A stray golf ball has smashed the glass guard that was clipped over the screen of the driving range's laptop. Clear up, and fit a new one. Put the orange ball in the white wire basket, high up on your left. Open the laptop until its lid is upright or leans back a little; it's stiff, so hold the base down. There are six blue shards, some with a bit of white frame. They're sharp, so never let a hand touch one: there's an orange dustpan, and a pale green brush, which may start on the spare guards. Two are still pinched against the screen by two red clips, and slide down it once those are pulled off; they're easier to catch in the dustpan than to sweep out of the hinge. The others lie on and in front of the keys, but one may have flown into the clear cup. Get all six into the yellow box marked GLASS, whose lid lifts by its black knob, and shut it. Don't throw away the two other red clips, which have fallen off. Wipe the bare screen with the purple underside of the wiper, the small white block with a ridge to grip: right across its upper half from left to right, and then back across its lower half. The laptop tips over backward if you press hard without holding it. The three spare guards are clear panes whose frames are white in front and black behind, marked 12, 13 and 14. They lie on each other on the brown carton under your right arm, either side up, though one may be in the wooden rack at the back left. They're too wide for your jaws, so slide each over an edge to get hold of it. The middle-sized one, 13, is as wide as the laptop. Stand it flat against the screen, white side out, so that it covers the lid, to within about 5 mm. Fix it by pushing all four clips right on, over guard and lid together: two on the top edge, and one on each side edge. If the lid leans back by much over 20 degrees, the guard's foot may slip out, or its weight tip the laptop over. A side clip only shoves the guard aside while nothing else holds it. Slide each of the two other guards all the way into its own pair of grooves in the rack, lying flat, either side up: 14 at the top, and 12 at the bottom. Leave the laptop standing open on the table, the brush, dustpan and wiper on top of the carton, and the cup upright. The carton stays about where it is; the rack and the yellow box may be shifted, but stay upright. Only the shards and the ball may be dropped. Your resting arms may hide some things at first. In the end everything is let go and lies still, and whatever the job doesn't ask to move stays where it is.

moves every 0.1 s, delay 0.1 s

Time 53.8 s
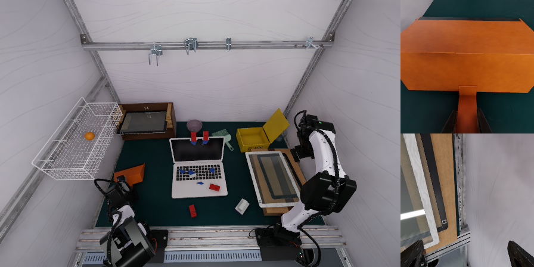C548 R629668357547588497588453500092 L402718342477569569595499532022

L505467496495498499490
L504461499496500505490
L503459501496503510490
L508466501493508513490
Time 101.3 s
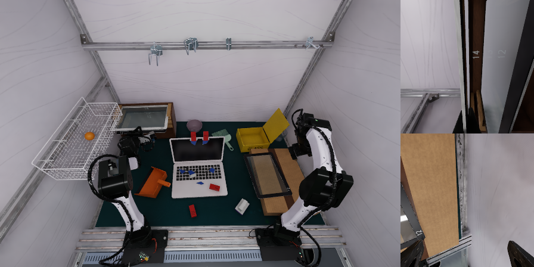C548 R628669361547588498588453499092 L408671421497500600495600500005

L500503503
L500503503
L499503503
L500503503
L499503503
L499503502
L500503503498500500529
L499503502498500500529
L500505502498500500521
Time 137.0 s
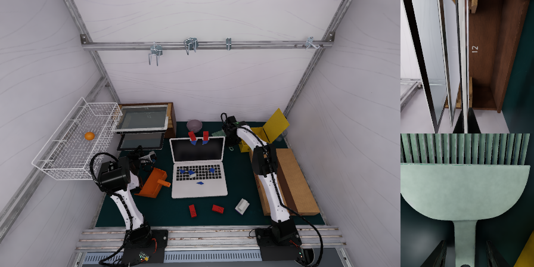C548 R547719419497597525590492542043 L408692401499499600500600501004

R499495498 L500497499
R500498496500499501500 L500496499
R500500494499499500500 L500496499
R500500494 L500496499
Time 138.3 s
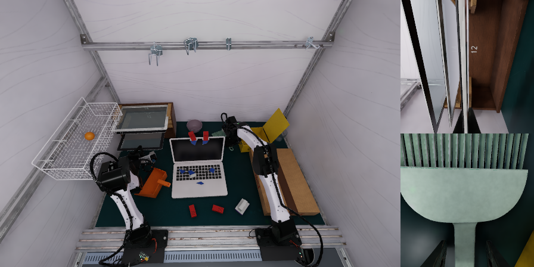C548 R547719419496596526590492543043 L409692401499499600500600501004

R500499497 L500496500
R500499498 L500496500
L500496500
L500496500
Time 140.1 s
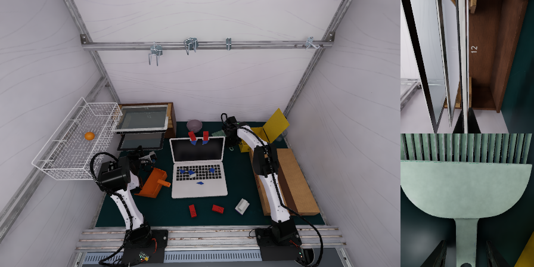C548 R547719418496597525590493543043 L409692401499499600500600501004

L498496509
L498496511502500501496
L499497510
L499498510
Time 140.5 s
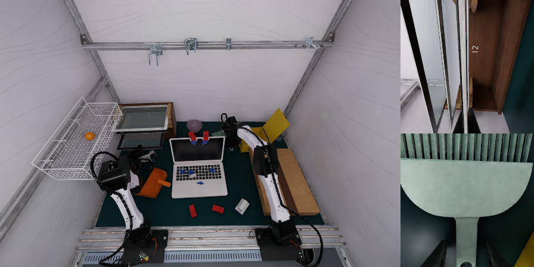C548 R547719417496597524590493543043 L408692403499498600499600502004

L499498510502501501496
L499498509
L499498510
L500498510
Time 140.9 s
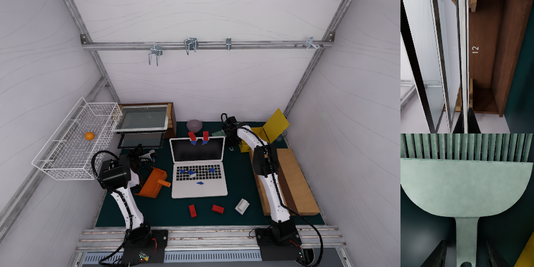C548 R547719417496597524590493543043 L408693405500497600498600503004

L500497509
L500497507
L500497505
L500497504
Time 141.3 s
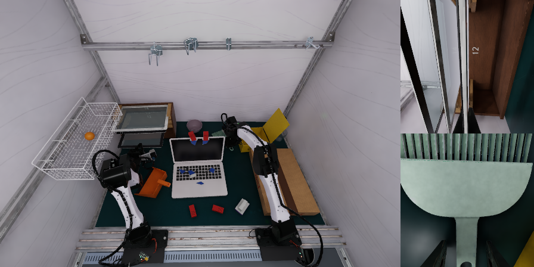C548 R547719417496597524590493543043 L408693406500497600498600503004

L500497504
L500497504
L500497503
L500498502
L500498501
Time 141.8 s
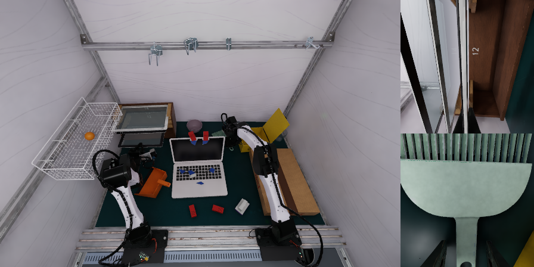C548 R547719417496597524590493543043 L408693407501497600498600503004

L500498500
hold
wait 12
R500500500500500500460 L498501510498499499496
R500501500500500500460 L496504520496497499496
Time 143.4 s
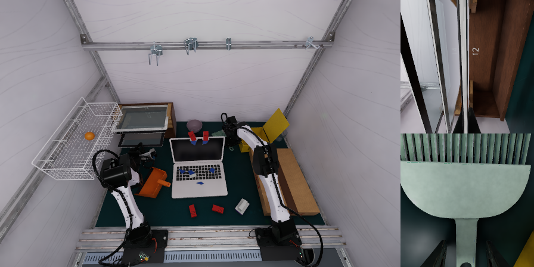C548 R547719418496597525590493543021 L408693407501497600498600503004

R500500500500500500479 L496504528495497499496
R500500500500500500480 L496506531494496499496
R500501500500500500480 L497507532493497500496
R500501500500500500480 L496507532492497501496
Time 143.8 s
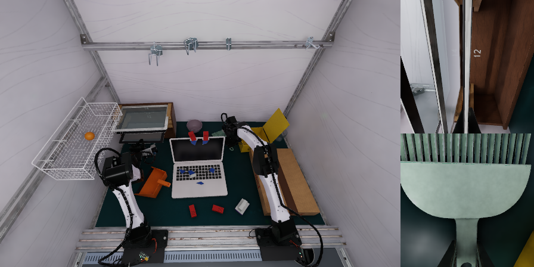C548 R547719418496597525590493543021 L408691415499497600500600503005

L497506532493497501496
L498505529493498502496
L498505523494498503496
L498505520494499503496
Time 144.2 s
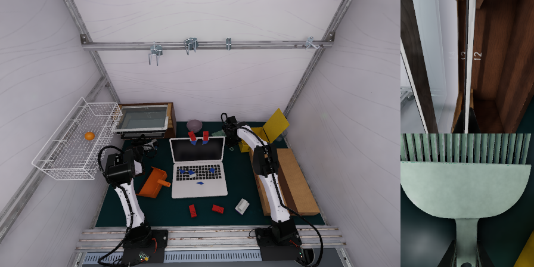C548 R547719418496597525590493543021 L408691424498499600501600501005

L498505518494499503496
L498505518495499503496
L498505514495499503496
L498504513495499503496
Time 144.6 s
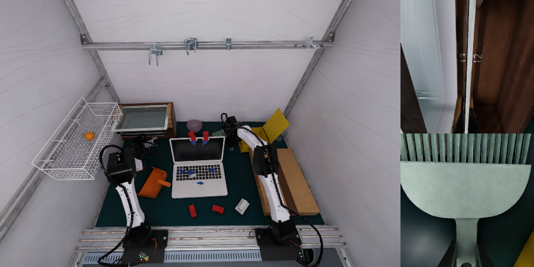C548 R547719418496597525590493543021 L408691427498499600501600501005

L498504513495499503496
L498503514496500503496
L498503515496500503496
L499503512496500503496
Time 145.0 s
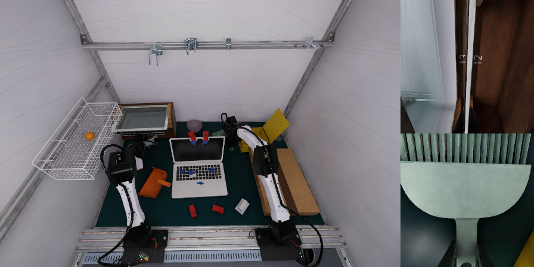C548 R547719418496597525590493543021 L408691430498499600501600501005

L499503509496500503496
L499503507496500503496
L499502507496500503496
L499502507496500503496
L499503506496500503496
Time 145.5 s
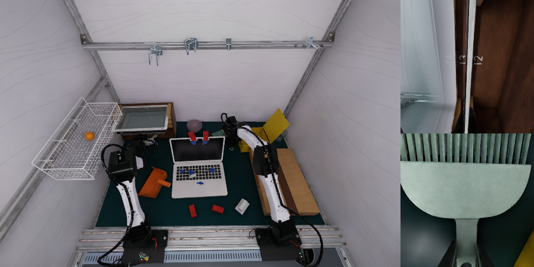C548 R547719418496597525590493543021 L408691431498499600501600501005

L499503505496500503496
L499503503497500503496
L498503503497499503496
L498503502497499502496
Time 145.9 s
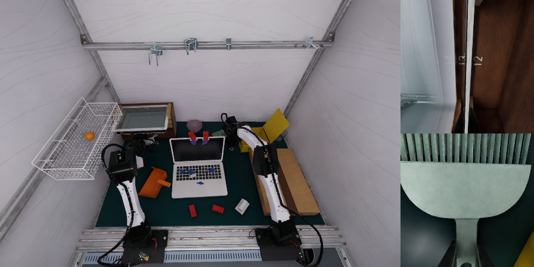C548 R547719418496597525590493543021 L408691432497500600501600500005

L498503502497500502496
L498503502497500502496
R499491492498501499490 L498503502497500502525
R498483485495501498490 L498503502497500502525
R495470486497501499490 L498505501496500501518
R492458488499500500490 L499512498494500500500
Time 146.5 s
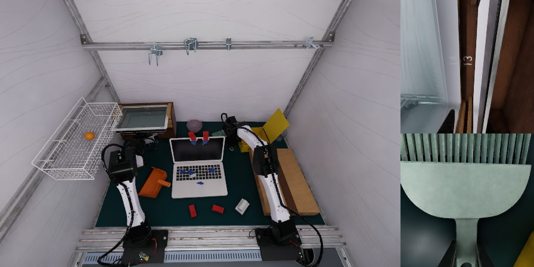C548 R547717416497597522590493543021 L408689433497498600499600502027

R495449491504500502490 L499508495497500501500
R502441492507501504490 L499505493
R512433483508501504490 L499506488
R518429477509501504490 L500507482
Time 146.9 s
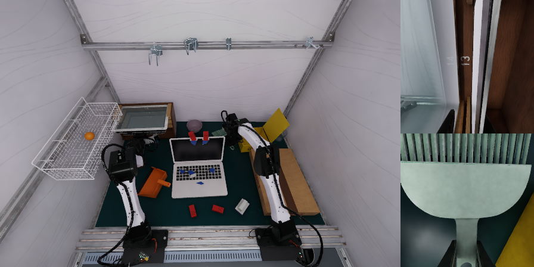C548 R547706412496597524590493543021 L408690433497499600497600501027

R522430471508502505490 L502507476498501499500
R525432471508502505490 L502508473498501498500
R524436472509502505490 L502509469498501498500
R522439470508502505490 L503509466498502498500
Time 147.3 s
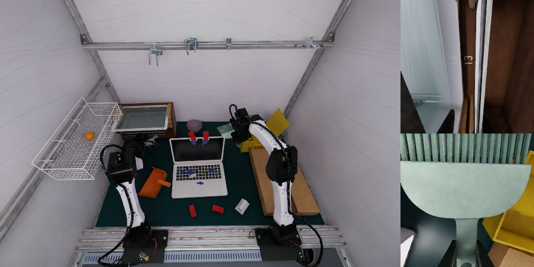C548 R555687403493595531592494539021 L409689427498496600496600504027

R516443464508502505490 L503509456497502498500
R511445459508502506490 L503508448496502498500
R505450452507500506490 L500516441493499496500
R501452450507499507490 L498522440491498495500
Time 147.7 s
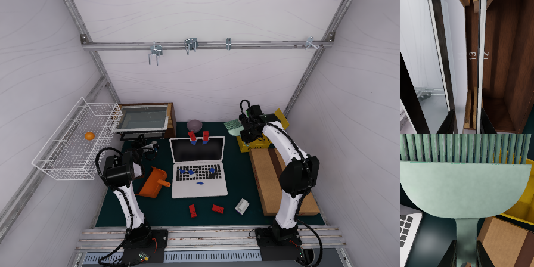C548 R561671391490592539593494536021 L409686413499495600495600505028

R493458447506497507490 L495535439484492491500
R487465445505496507490 L494546438478487487500
R476474443503492507490 L508532441477486486500
R470479444502490506490 L521519444478485485500
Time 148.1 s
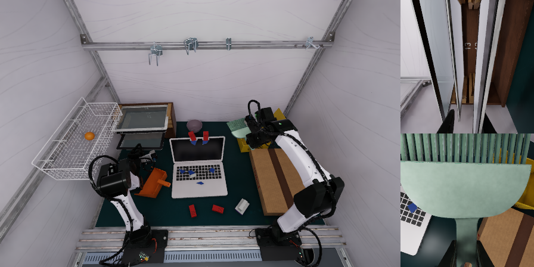C548 R559659374484588544592497540021 L409688395491503600498600497028

R467485447502488504490 L530510446480486485506
R466490450502486501490 L534512446481487485506
R462497454501485499490 L530525444480487485506
R460503458500484497490 L529536444478487486500
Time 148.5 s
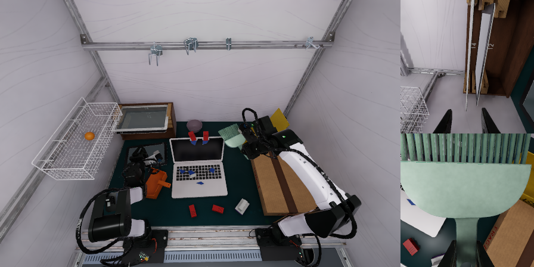C548 R547656357474587542584498555021 L423669380485498599506600503034

R457508462499485495490 L534539445480492488505
R456511465499486493490 L537537448483495491500
R457519471496489491490 L540543451484499497505
R458530478493492488490 L543546455485502502500
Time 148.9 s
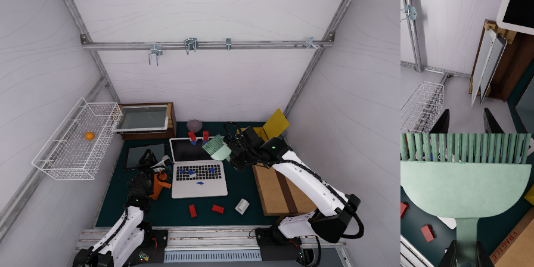C548 R532660344471589535570495571021 L442658363491492599518598509040

R459539487491496486490 L545546458488505504500
R459538491491498487490 L546542462492506505500
R468525496495499491490 L550539463493507506500
R476515499497500495490 L554534464495507507500
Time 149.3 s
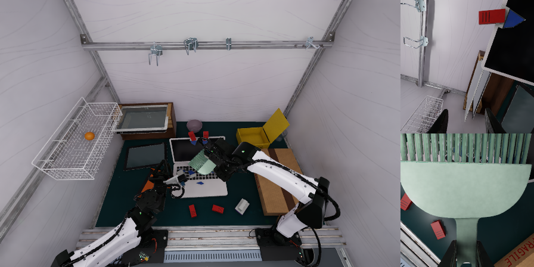C548 R518675340483596521564494577021 L464660349511491599523597506041

R488503501 L553536469494503511500
R494497502 L550540474494498514500
R497495501 L545539478496495516500
R498495501 L545530480498494515500
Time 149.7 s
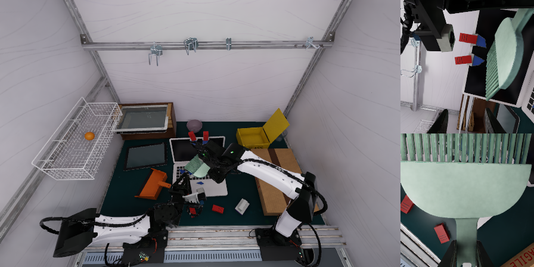C548 R516677340485597520564494577021 L488671338523498597509600499041

R497495501 L533522484499494511500
R497495501 L522518488499494509500
R498496501 L505518495499494509500
R499498501 L496520499499495510500
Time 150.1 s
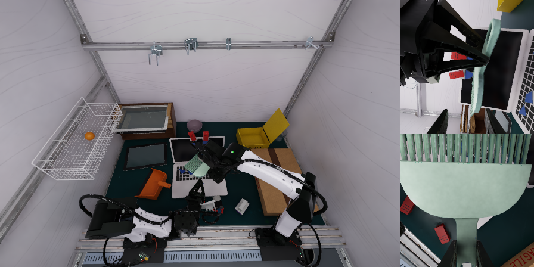C548 R515675340484596521564494576021 L500672333521499598507600500041

L492520501499496511500
L493521501499497511500
L495521500499498512500
L495521500499499512500
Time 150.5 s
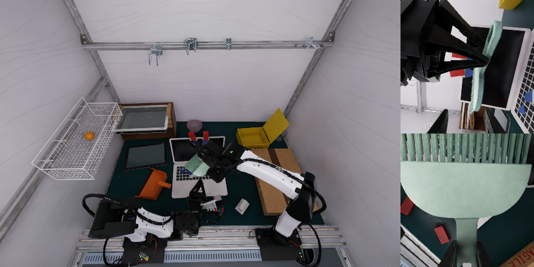C548 R515675340485597521564493576021 L499672333519499598508600500041

L496520500499499511500
L496517500499500510500
L497513500499500508500
L498508500500500504500
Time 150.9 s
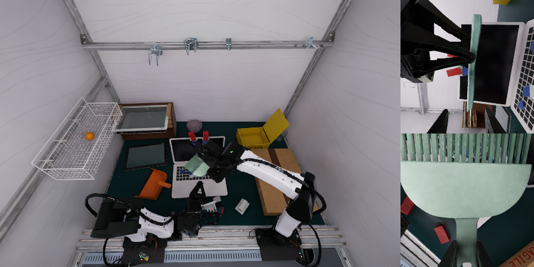C548 R515675340485597521564493576021 L498676333518501598499600499041

L499503500
hold
L500497500
L500496500
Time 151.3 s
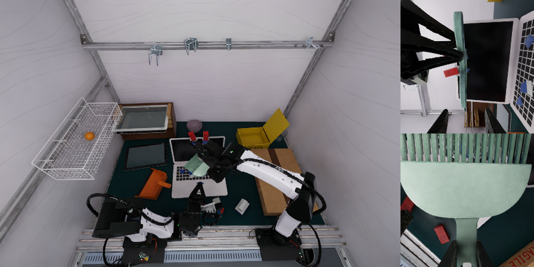C548 R515675340485597521564493576021 L498677333518501598496600499041

L500497500
L500498500
hold
hold
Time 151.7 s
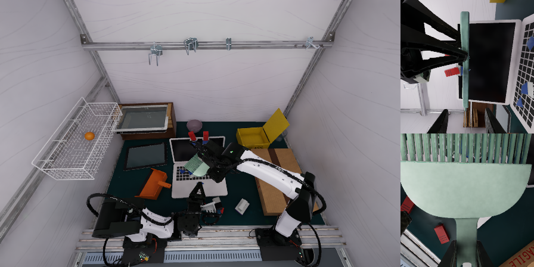C548 R515675340485597521564493576021 L498677333518501598499600500041

hold
hold
hold
L506497504501503499500
L512493508502506498500
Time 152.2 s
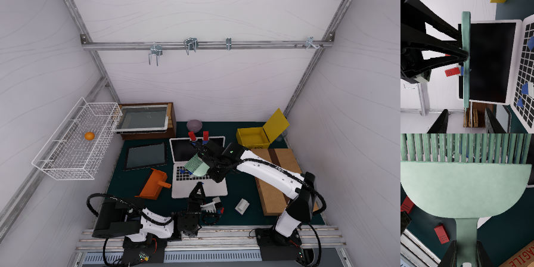C548 R515675340485597521564493576021 L498676333518501598498600500041

L512492517503506500500
L511492525504505501500
L510493520504504501500
L510494518503503501494
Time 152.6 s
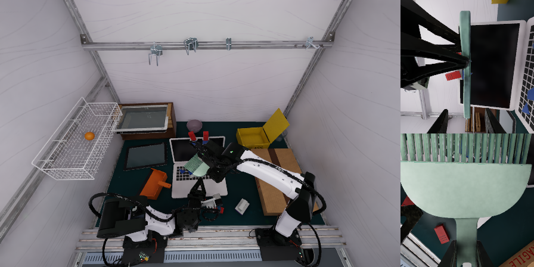C548 R515675340485597521564493576021 L499677340520499598495600502041

L510493516503503500494
L507492519503501499500
L507493517503501499500
L508492511
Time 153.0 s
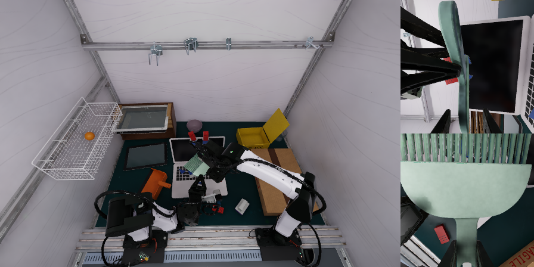C548 R515675340485597521564493576021 L499677344519498598492600504036

L507491509502501498500
L507491510
L505493512
L505495510501500499500
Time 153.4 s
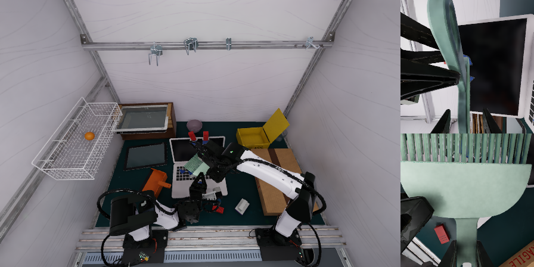C548 R515675340485597521564493576021 L500677347519497598492600504036

L505494508
L505493508501500498500
L504494508
L505495506
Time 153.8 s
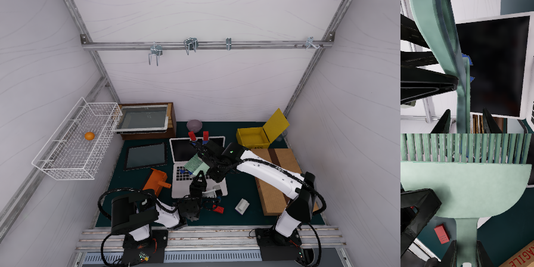C548 R515675340485597521564493576021 L499676349518497598492600505036

L505495504
L506494503
L505494503
L505494503
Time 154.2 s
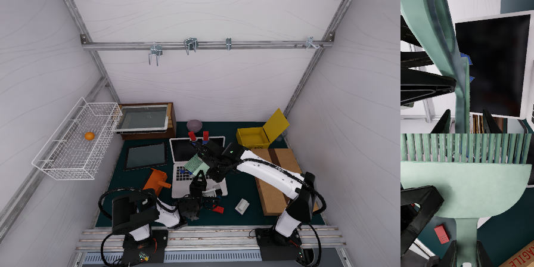C548 R515675340485597521564493576021 L500676349518497598492600505036

L504496503
L502498502
hold
hold
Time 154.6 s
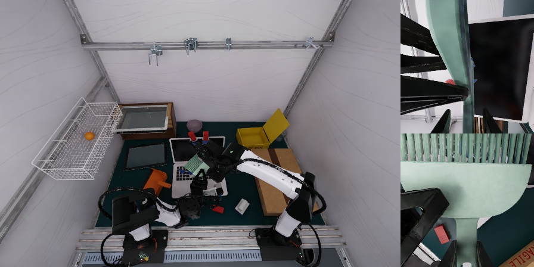C548 R515675340485597521564493576021 L501675350519496598493600505036

hold
L500501500500500500463
L500500500500500500463
L500500500500499500485
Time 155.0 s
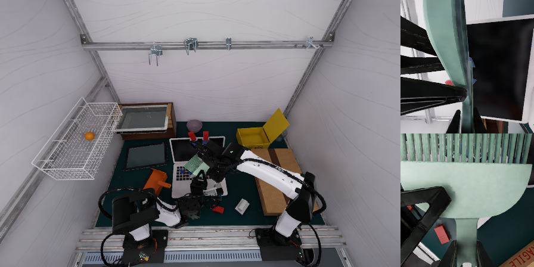C548 R515675340485597521564493576020 L501675350518496598494600505011

L501500499500500501489
L500500500500500501489
L500500500500500501489
L501500500
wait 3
R501501500500500499514
R501501500500500499514
R501501499500500499512
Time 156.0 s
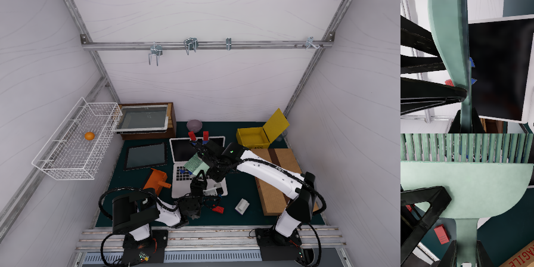C548 R515675340485597522564493576033 L501675350518496598492600505011

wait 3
R503500499
R505500497499500498500
R509495494498500497500
R512489492497501496500
